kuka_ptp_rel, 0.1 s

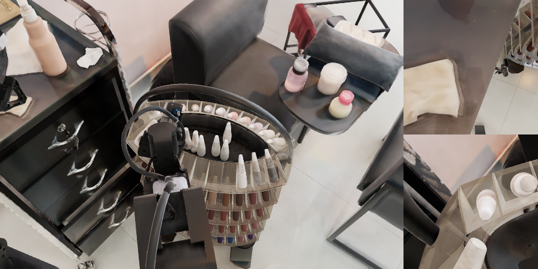R joints 30 108 50 31 -5 25, 424 36 783, 73 53 -44, 35 -84 -42, 13. L joints 13 78 99 -85 5 11, 278 281 996, 45 1 -89, 2 -100 0, 92. Camera 6 -242 1522, 51 19 -84, 35 -94 0

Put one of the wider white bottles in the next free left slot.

R: PTP_REL {A1 -0.16, A2 0.60, A3 0.30, A4 0.04, A5 -0.25, A6 -0.50}
R: GRIP(8.3)
